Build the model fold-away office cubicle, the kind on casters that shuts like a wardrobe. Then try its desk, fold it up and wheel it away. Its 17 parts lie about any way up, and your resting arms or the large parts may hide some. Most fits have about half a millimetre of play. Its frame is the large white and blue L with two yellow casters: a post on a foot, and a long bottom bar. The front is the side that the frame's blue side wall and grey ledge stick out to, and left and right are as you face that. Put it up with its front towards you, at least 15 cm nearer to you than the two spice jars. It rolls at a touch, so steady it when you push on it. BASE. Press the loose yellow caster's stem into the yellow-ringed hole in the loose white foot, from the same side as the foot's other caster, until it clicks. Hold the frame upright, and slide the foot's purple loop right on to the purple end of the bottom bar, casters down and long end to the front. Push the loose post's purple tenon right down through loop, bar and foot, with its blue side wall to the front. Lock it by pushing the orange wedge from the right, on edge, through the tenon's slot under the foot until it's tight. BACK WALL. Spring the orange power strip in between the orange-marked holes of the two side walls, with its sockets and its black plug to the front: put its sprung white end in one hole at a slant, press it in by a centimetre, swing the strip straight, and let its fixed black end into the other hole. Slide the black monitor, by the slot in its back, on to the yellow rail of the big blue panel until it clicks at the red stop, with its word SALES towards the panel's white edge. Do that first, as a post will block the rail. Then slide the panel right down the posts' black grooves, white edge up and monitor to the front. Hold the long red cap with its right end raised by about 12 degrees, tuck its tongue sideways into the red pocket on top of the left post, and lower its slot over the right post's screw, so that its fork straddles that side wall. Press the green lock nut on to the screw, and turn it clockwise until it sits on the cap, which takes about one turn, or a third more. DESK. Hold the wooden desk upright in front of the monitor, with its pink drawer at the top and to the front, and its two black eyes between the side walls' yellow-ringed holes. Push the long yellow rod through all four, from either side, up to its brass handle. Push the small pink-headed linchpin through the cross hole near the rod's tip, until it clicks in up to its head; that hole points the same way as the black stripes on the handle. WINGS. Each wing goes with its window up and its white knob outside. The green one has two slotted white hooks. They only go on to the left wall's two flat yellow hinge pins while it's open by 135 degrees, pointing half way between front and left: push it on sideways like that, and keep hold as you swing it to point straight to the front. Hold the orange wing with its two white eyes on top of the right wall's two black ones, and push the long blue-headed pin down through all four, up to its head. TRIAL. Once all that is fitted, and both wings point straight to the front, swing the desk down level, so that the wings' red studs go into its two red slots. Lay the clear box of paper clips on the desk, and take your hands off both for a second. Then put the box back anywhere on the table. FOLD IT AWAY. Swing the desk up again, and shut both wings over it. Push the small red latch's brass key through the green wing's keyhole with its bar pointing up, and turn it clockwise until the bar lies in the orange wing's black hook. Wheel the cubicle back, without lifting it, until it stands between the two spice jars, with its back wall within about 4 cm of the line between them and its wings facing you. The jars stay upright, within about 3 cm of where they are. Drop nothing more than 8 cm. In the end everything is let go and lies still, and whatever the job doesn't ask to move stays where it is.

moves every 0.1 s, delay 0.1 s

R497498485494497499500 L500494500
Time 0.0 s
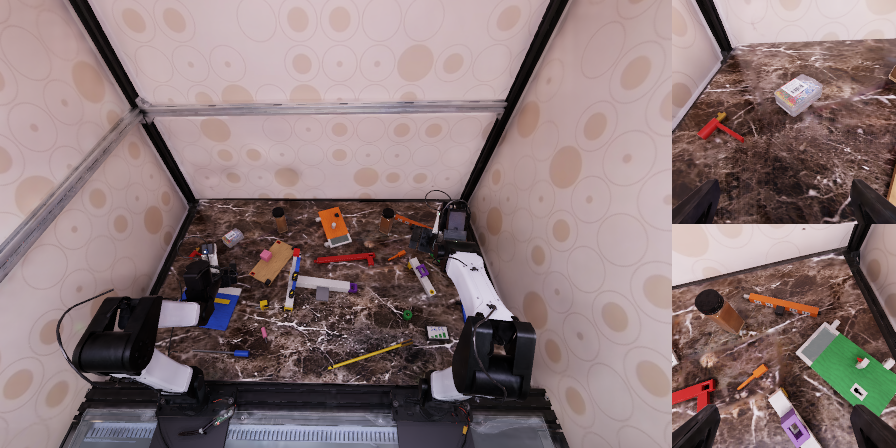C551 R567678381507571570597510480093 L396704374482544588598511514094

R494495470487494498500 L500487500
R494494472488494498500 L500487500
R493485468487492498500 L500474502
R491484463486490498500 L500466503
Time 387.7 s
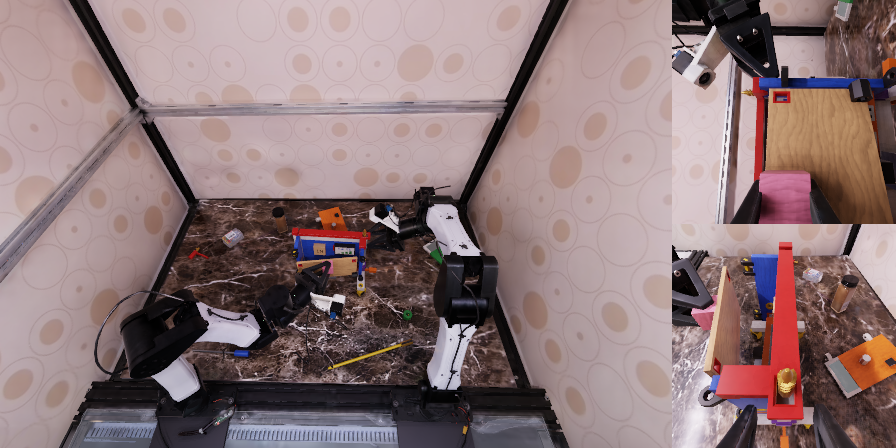C551 R519671375413549506506499600019 L490675354562500578500600500030

R500500500500500500482
R499500500500500500482
R499500500500500500482
hold
hold
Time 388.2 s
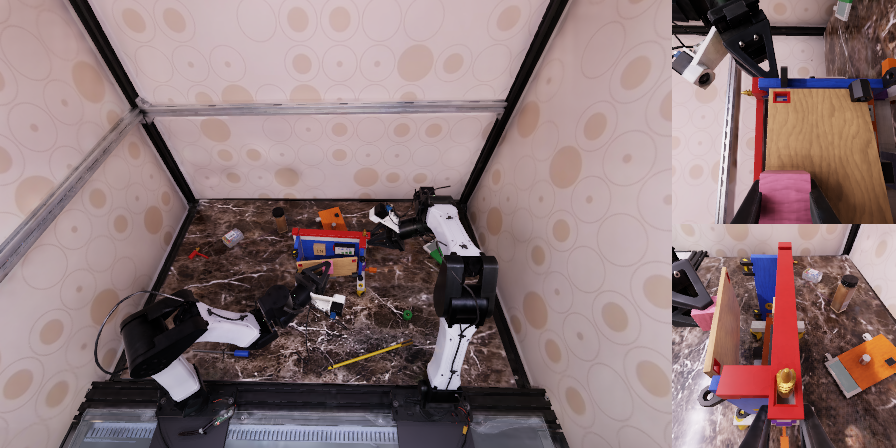C551 R519671375413549506507500600020 L490675354562501578500600500030

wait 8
L499500502
L499500505
L499500507
L500500507
L501500504
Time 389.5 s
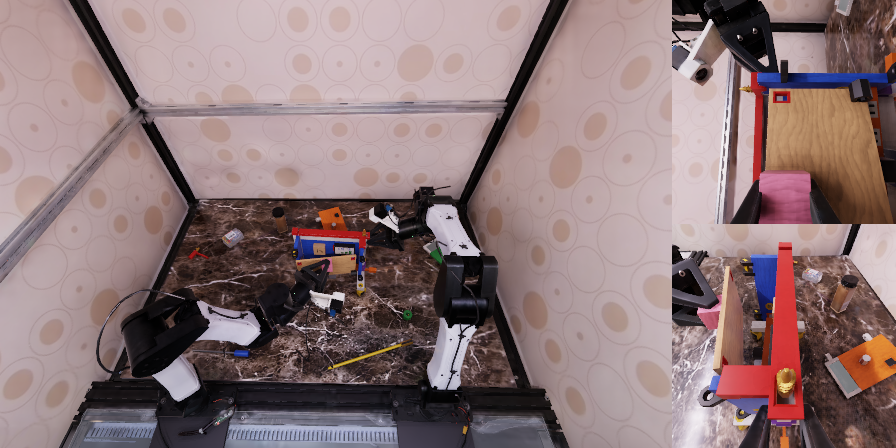C551 R518671375413549506507499600020 L489675356561500579500600500030

L502501501
L502501499
L502501498
L502500499
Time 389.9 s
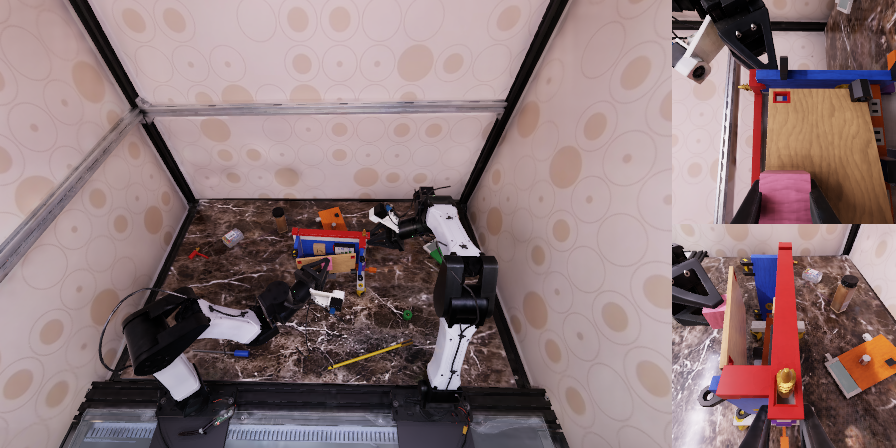C551 R518671375413549506507499600020 L489675356561501579500600500030

L502500499
hold
hold
hold
hold
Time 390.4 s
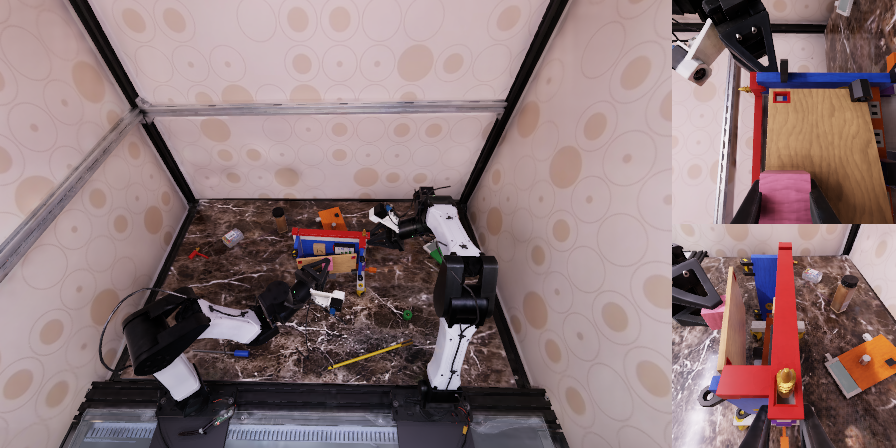C551 R518671375413549506507499600020 L490675356562501578500600500030

L500500503
L500501506
L500501507501500499490
L500501508
L500499508
L500494507
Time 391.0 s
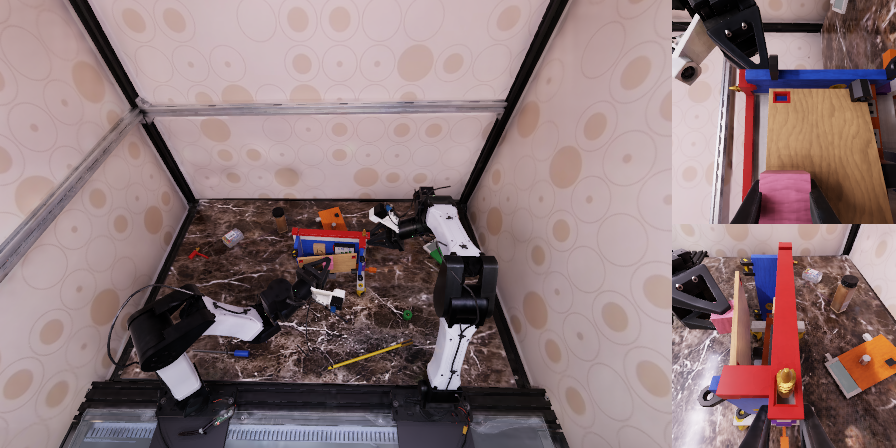C551 R518671375413549506507499600020 L490678359562502578498600498030

L500492508502500497490
L501493507502500498490
L501494507
L500495507
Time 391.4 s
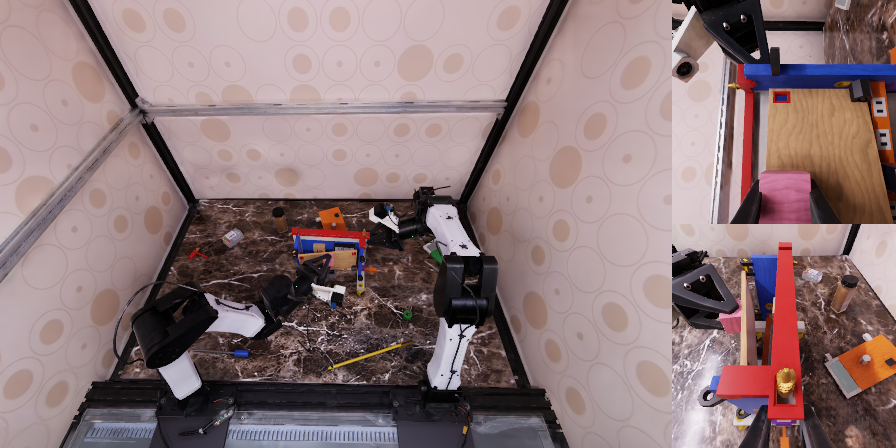C551 R518671375413549506507499600020 L490677361562501579499600499030

L500496508
L500498508
L502498505
L504498502
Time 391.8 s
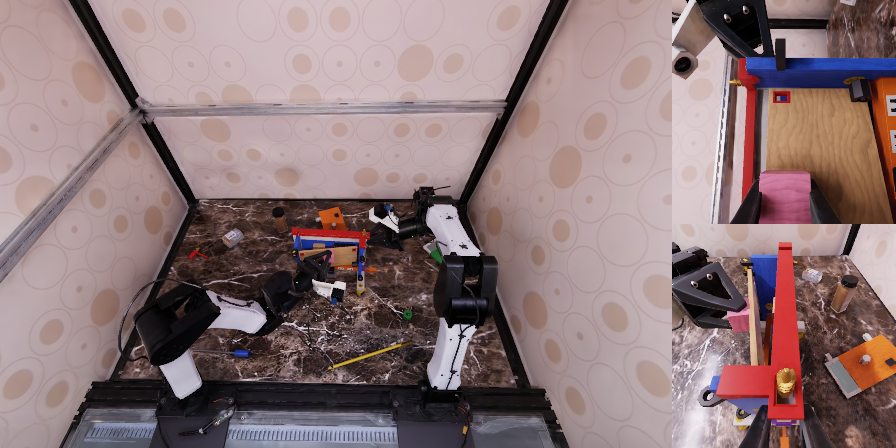C551 R518671375413549506507499600020 L491676364562500579500600500030

L503498502501503499490
L502499503500505499490
L502499504500508500490
L502498504501509499490
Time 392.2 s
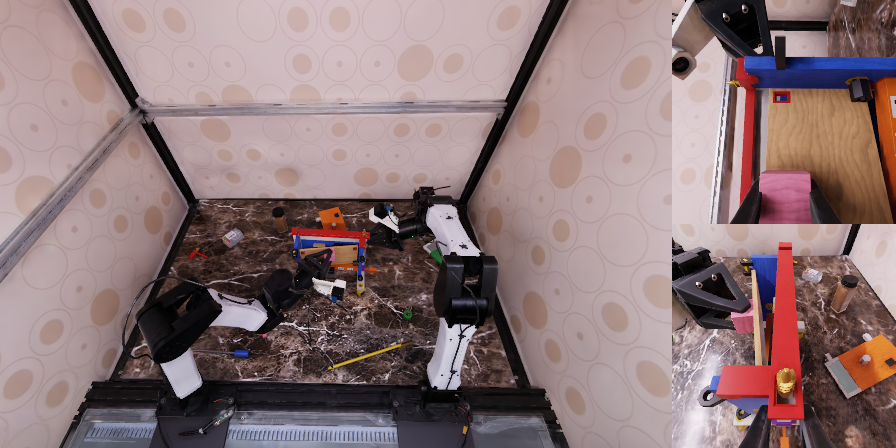C551 R518671375413549506507499600020 L491676365564500577500600500030

L502499504500510499490
L502501503500510500490
L501499502500510500490
L501499503500510500490
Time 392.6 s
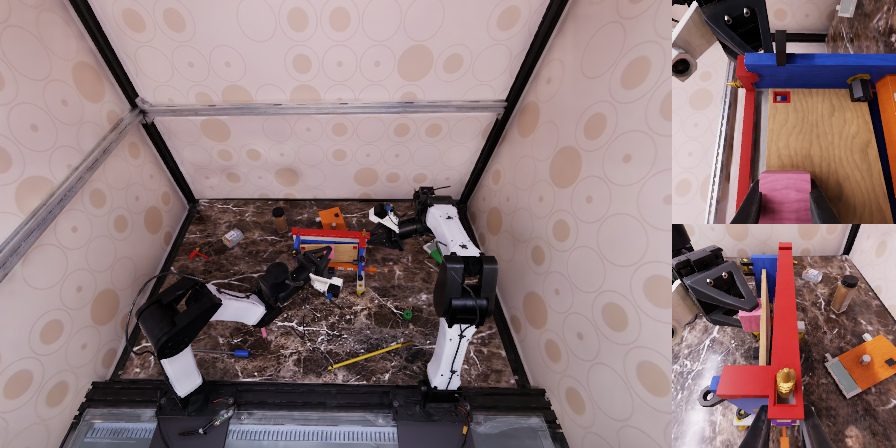C551 R518671375413549506507499600020 L491676367570500571500600500030

L502500501500508500490
L502501500500505500490
L502502498
L501501498
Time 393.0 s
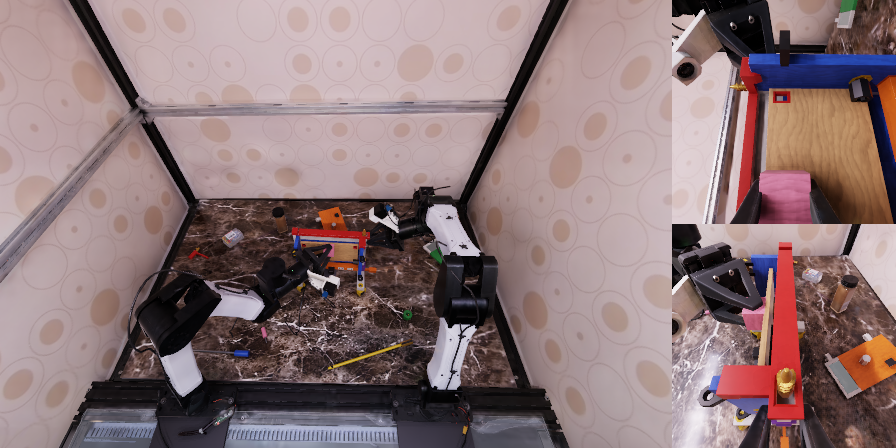C551 R518671375413549506507499600020 L491675368574499567500600500030

hold
hold
hold
hold
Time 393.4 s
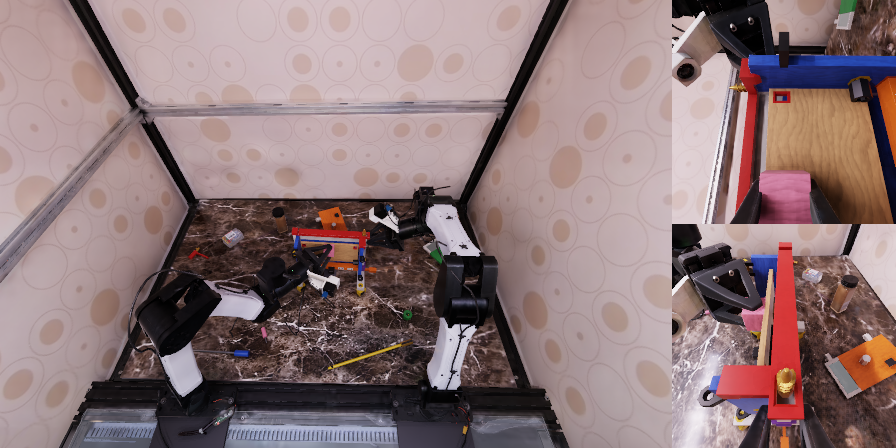C551 R518671375413549506507499600020 L491675368575499567500600500030

hold
R501500500500500500514
R501500500500500500512
R501500500500500500510
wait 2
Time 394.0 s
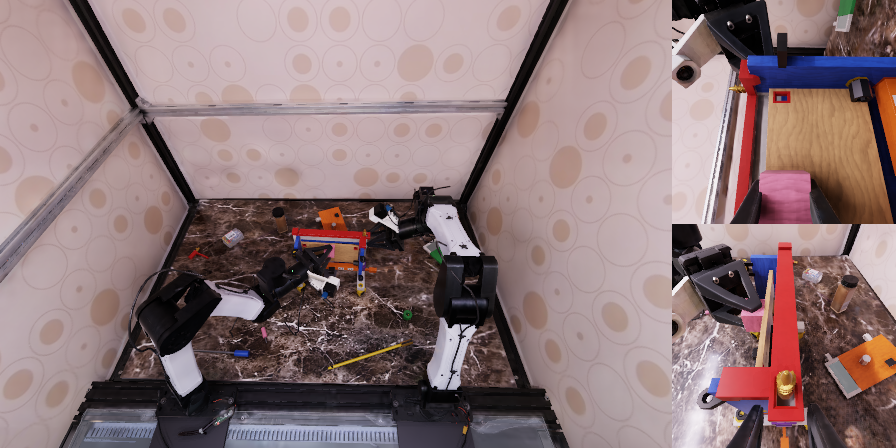C551 R518671375413549506506500600030 L491676368575500566500600500030

hold
hold
hold
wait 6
R506497500
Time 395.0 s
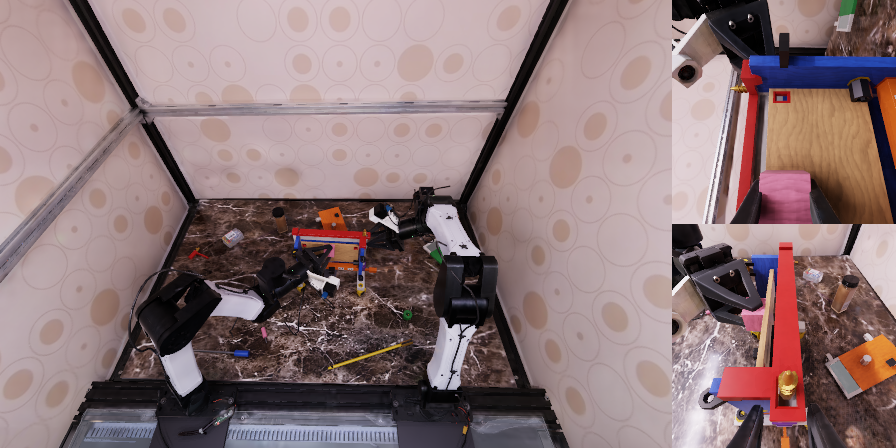C551 R518671375413549506506500600030 L491675368575499566501600501030

R512493500
R519489499
R526486501
R522495494494507500500
